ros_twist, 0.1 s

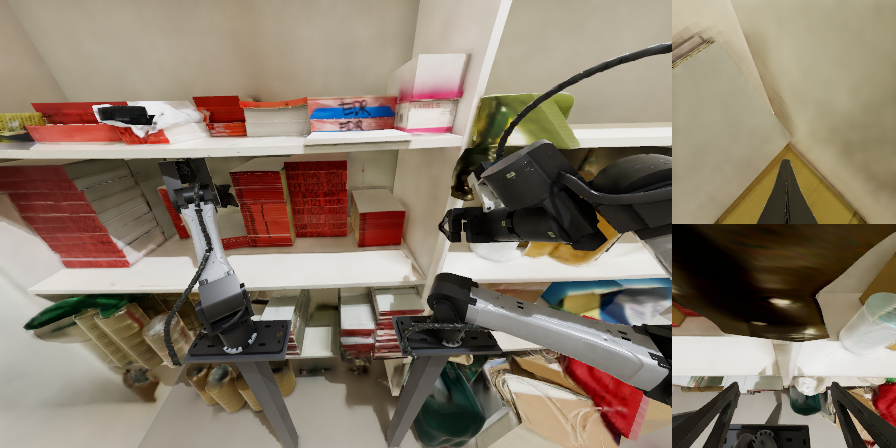R 109 -274 224, 84 0 -55, 0 -100 1, 93. L 533 449 101, 55 -31 -78, 76 -19 62, 0. Camera -242 12 443, 86 -1 -50, -2 -100 -2

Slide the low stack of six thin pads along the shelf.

right_twist: {linear: {x: 0.000, y: 0.000, z: 0.000}, angular: {x: 0.00, y: 0.00, z: 0.00}}
right_gripper: {position: 0.093}
left_twist: {linear: {x: 0.018, y: 0.011, z: -0.017}, angular: {x: 0.12, y: 0.11, z: 0.30}}
left_gripper: {position: 0.000}
